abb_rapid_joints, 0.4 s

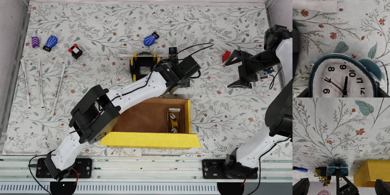R joints -15 112 88 -76 -30 72, 340 -309 101, 0 52 -86, -100 0 0, 90. L joints -54 132 104 -38 -15 -52, 352 -108 46, 46 -18 -87, -3 -98 19, 72. Camera -6 11 867, 31 -1 -95, 1 -100 1
T_ROB_R: MoveAbsJ [-15.3,111.9,88.0,-75.9,-30.3,72.4], vmax, fine, tool0;
T_ROB_R: g_MoveTo 90.5;
T_ROB_L: MoveAbsJ [-54.2,131.8,104.3,-37.7,-14.8,-51.7], vmax, fine, tool0;
T_ROB_L: g_MoveTo 72.3;

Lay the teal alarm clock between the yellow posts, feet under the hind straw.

T_ROB_R: g_MoveTo 91.0;
T_ROB_L: MoveAbsJ [-53.5,129.9,122.6,-57.3,-14.0,-49.2], vmax, fine, tool0;
T_ROB_L: g_MoveTo 61.2;
